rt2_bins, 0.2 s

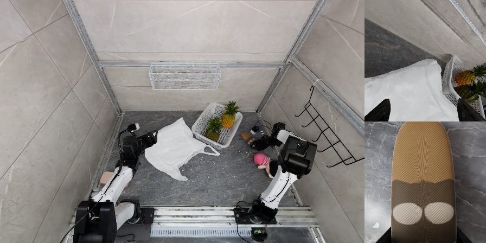R 410 -435 29, 34 27 -90, 51 -86 -6, 59. L 366 241 212, 90 -33 -29, -8 -77 63, 77. Camera -120 68 897, 65 0 -76, 0 -100 1

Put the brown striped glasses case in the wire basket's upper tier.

0 107 139 156 127 129 121 205 117 100 134 89 137 98 48
